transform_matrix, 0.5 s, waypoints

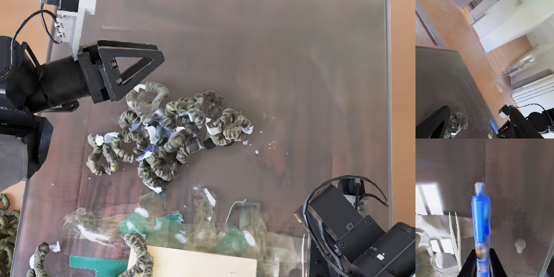R 192 -140 31, 7 6 -100, -7 -100 -6, 15. L 451 115 174, 34 -94 -4, -52 -22 82, 73. Camera 142 10 840, 28 4 -96, 2 -100 -4
right matrix: 0.995 -0.070 0.067 0.192 -0.073 -0.996 0.057 -0.140 0.063 -0.061 -0.996 0.031; gripper: 0.015
left matrix: 0.783 -0.520 0.340 0.451 0.261 -0.220 -0.940 0.115 0.564 0.825 -0.037 0.174; gripper: 0.073

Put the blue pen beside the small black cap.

right matrix: 0.993 -0.082 0.084 0.190 -0.085 -0.996 0.038 -0.145 0.081 -0.045 -0.996 0.018; gripper: 0.010
left matrix: 0.783 -0.521 0.340 0.451 0.262 -0.220 -0.940 0.115 0.564 0.825 -0.036 0.174
